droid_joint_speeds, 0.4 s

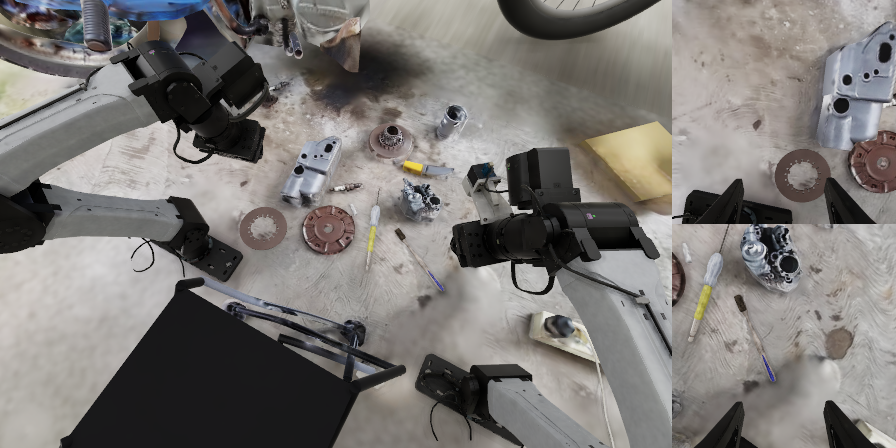R joints 30 66 60 -65 -3 -9, 206 -183 160, 26 21 -94, 63 -78 0, 60. L joints -25 56 56 -75 -12 -37, 180 265 165, 32 8 -94, 24 -97 0, 60. Camera -99 -76 700, 38 19 -91, 47 -88 1

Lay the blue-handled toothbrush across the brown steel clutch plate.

[0.15, 0.22, -0.56, 0.63, -0.19, -0.50, 0.52, 1.31, 0.00, 0.16, -0.08, 0.45, 1.30, 0.30]
